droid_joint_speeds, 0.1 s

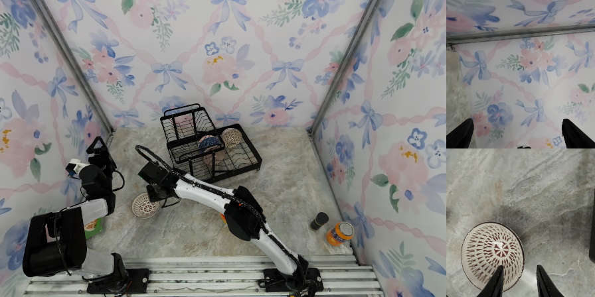R joints 61 136 124 -46 4 34, 293 205 105, 31 42 -86, 47 -85 -25, 36. L joints 13 84 30 59 -5 -84, 413 412 248, 95 30 9, -6 -12 99, 93. Camera -125 -42 895, 64 -2 -77, -1 -100 2

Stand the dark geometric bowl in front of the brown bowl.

[0.02, 0.01, 0.00, 0.00, 0.04, 0.01, 0.62, 0.00, 0.00, 0.00, 0.00, 0.00, 0.00, 0.00]
